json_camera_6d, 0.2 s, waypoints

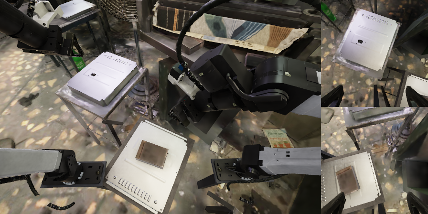R 64 -6 435, -48 11 87, 66 -61 44, 92. L -292 -168 425, 8 4 100, 99 12 -8, 93. Camera 563, 1 -56 -83
{"right": {"position": [0.064, -0.006, 0.435], "rotation": [-0.575, -0.787, -0.224, 0.660, -0.608, 0.441], "gripper": 0.092}, "left": {"position": [-0.292, -0.168, 0.425], "rotation": [0.118, -0.992, 0.032, 0.990, 0.116, -0.080], "gripper": 0.093}}

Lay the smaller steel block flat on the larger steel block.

{"right": {"position": [0.089, -0.029, 0.437], "rotation": [-0.532, -0.826, -0.187, 0.732, -0.559, 0.388], "gripper": 0.093}, "left": {"position": [-0.264, -0.180, 0.429], "rotation": [0.140, -0.990, -0.029, 0.986, 0.142, -0.087], "gripper": 0.093}}
